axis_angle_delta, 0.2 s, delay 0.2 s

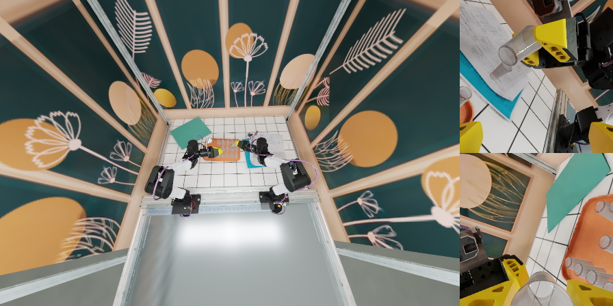R 334 -67 192, 49 86 -13, 34 -33 -88, 31. L 280 55 195, 18 -98 -13, -60 -21 77, 69. Camera -167 -11 946, 49 0 -87, -3 -100 -2

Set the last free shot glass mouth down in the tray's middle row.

right position: -5.7 0.9 4.9; rotation: 0.96 -0.26 0.02 18.8; gripper: 1.8
left position: -1.2 -2.2 5.4; rotation: -0.91 -0.06 0.40 19.8; gripper: 7.0
